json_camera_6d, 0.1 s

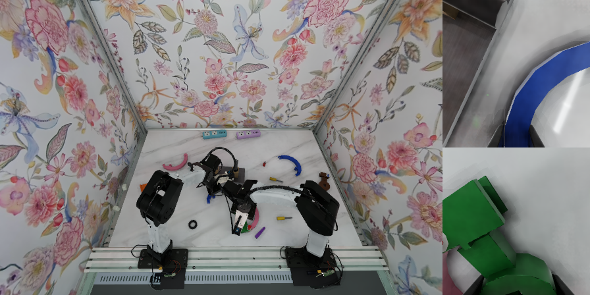R 99 315 872, 0 63 78, -94 -26 22, 54. L -18 215 954, 32 51 80, 35 72 -60, 18. Camera 892, 0 -63 -77
{"right": {"position": [0.099, 0.315, 0.872], "rotation": [-0.340, 0.731, -0.592, -0.940, -0.263, 0.216], "gripper": 0.054}, "left": {"position": [-0.018, 0.215, 0.954], "rotation": [0.880, -0.472, -0.052, 0.352, 0.722, -0.596], "gripper": 0.018}}

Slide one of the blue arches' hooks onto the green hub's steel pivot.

{"right": {"position": [0.099, 0.316, 0.872], "rotation": [-0.340, 0.731, -0.592, -0.940, -0.262, 0.216], "gripper": 0.013}, "left": {"position": [-0.019, 0.214, 0.953], "rotation": [0.881, -0.472, -0.046, 0.354, 0.720, -0.597], "gripper": 0.000}}
